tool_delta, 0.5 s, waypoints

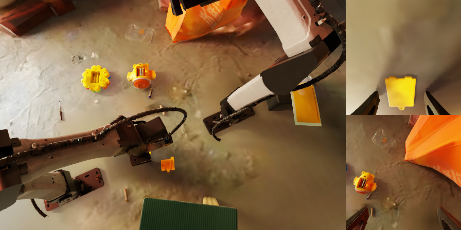R 43 397 467, -19 88 43, 91 -1 42, 93. L -120 688 100, -1 100 0, 26 0 -97, 63. Camera 701, -1 94 33, 100 1 0

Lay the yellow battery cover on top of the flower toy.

R500500500500500500458 L502500501500501499460
